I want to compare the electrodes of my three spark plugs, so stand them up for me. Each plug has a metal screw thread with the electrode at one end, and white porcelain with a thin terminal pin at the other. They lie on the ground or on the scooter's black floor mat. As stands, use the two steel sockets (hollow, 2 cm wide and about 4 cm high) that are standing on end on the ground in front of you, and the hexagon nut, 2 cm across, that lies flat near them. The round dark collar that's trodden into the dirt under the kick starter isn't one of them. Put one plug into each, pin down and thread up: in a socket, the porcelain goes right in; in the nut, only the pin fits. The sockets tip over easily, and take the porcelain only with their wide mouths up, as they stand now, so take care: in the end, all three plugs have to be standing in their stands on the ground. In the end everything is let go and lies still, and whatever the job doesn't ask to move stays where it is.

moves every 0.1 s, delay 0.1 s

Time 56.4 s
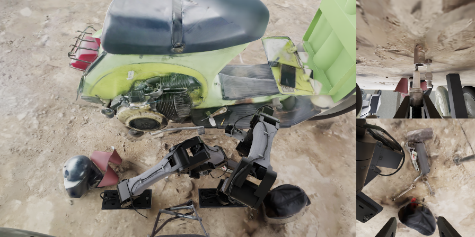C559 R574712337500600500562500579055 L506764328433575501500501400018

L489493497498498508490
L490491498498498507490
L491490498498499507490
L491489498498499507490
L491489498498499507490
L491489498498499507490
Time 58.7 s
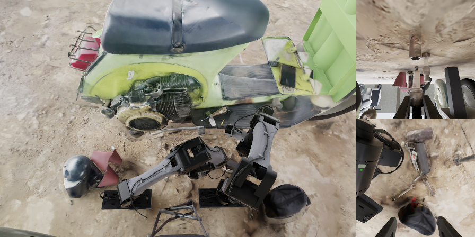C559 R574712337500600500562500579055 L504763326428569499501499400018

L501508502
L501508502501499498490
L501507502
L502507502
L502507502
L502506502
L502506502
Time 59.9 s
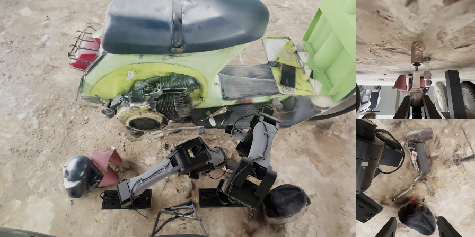C559 R574712337500600500562500579055 L505765327430571499501500400018

L497500499
L497500499
L498499499
hold
hold
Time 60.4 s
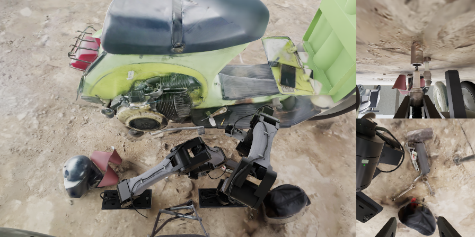C559 R574712337500600500562500579055 L504765327429570499502500400018

hold
L500500500
L500501500
L500502500
L500503500
L500504500
L501504500
L502504501
L502504501
L503505501
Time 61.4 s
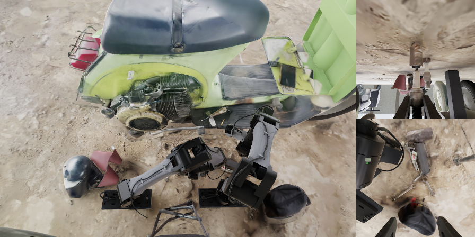C559 R574712337500600500562500579055 L503766326428570498502499400018

L503505501
L504505501
L504505501
L505505501501501498490
L506505502501501497490
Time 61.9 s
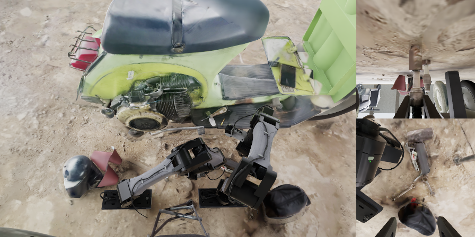C559 R574712337500600500562500579055 L503768326428569498502499400018

L506506502501501497490
L505506501
L504505501
L504505501
L504505500
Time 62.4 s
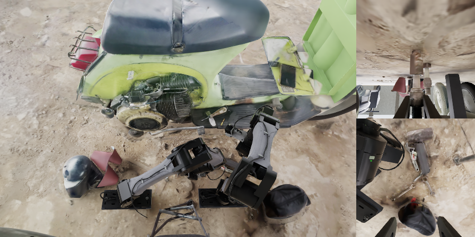C559 R574712337500600500562500579055 L503769326429570499502500400018

L504505501
L505505501
L505505501
L505506501
L505506501
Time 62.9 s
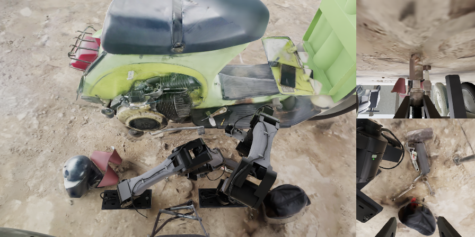C559 R574712337500600500562500579055 L503771326429570498502499400018

L506506501501501497490
L506506501501501497490
L505506501
L504505500
L503506500
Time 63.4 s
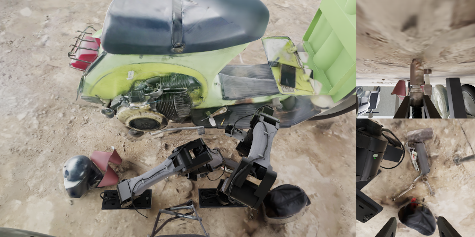C559 R574712337500600500562500579055 L503772327430571499502500400018

L503506500
L503505500
L500500500500500500490
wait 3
L500500500500500500538
L500500500500500500538
L500500500500500500528
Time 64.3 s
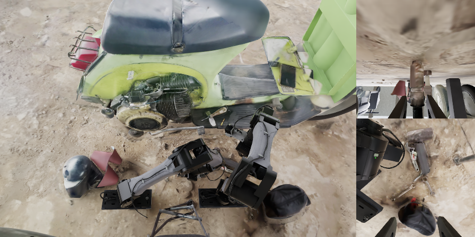C559 R574712337500600500562500579055 L503773327430571499502500400040

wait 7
L506490500
L512480499
L512461499500499498500
L512445499500498495500
L496434498500495491500
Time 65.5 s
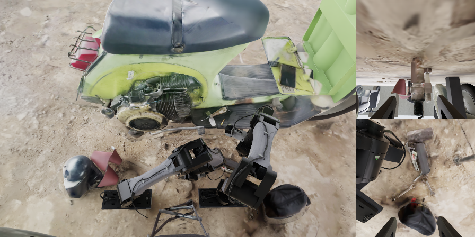C559 R574712337500600500562500579055 L504769327429570499502500400055

L482427499501492487500
L466434499501490485500
L461448502502489482500
L467464503503490481500
L475473504503492481500
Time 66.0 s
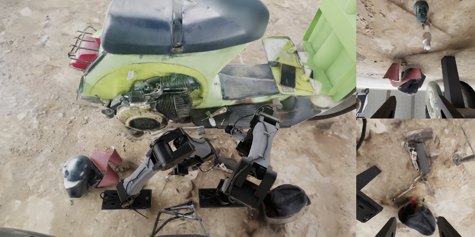C559 R574712337500600500562500579055 L486745325437577492516502401055

L484479506503495481500
L495486506502498484500
L498488507501499486500
L499489507501499487500
L496489506500498487500
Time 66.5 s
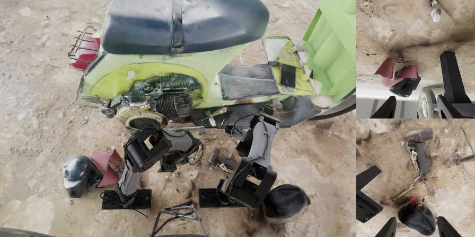C559 R574712337500600500562500579055 L477740326445583489523503403055

L497488506501498488500
L501489506501500488500
L503491505501501489500
L504492505501501489500
L504492505501500490500
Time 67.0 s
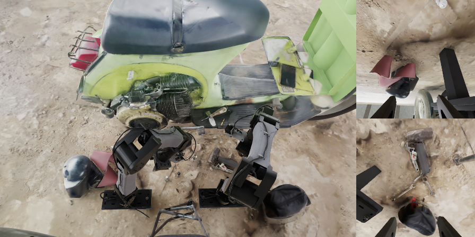C559 R574712337500600500562500579055 L472737326450585486528501404055

L504492506502500490500
L504492506502500490500
L505493505502501490500
L508494504502502491500
L510495504502502491500
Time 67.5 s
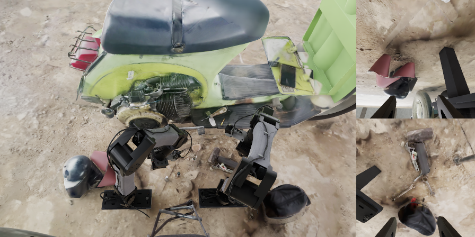C559 R574712337500600500562500579055 L469736327453587484531500405055

L511496504502502492500
L511496504502502492500
L511496504502502492500
L510496504502502493500
L507498503502501495500
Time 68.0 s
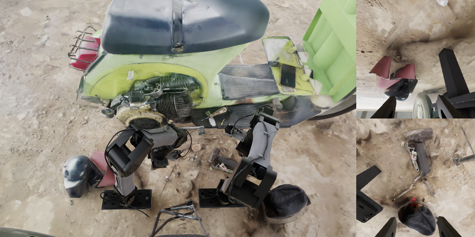C559 R574712337500600500562500579055 L471735327457589486530499404055

L504499502501501497500
L502500501
hold
hold
hold
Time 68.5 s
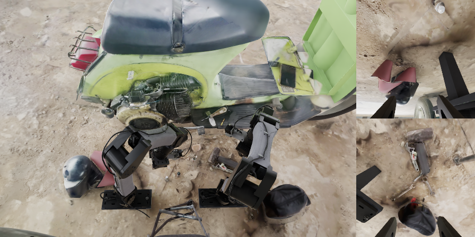C559 R574712337500600500562500579055 L472735328459590487529499404055

hold
hold
hold
hold
hold
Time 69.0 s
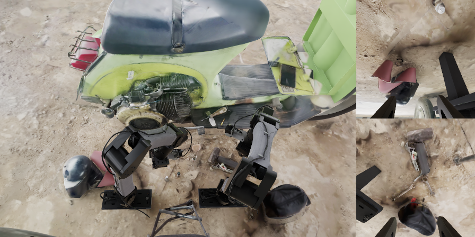C559 R574712337500600500562500579055 L472735328459590487529499404055

hold
hold
hold
hold
hold
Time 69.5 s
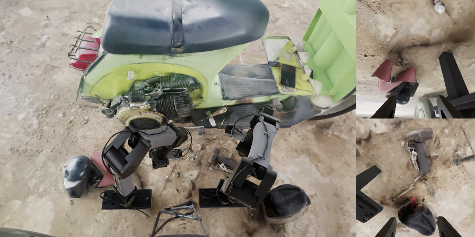C559 R574712337500600500562500579055 L472735328459590487529499404055

done
